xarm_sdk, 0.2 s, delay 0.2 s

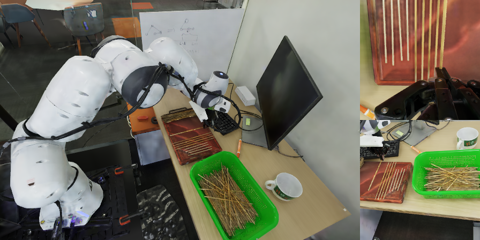R 630 225 125, -4 1 -100, -6 100 1, 3. Camera 249 -327 875, 25 62 -74, 95 -31 6
arm.set_servo_cartesian([630.0, 224.9, 124.6, 179.2, -2.1, -176.6])
arm.set_gripper_position(31)

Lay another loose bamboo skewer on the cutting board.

arm.set_servo_cartesian([647.2, 244.0, 73.1, 180.0, -0.4, -176.9])
arm.set_gripper_position(0)
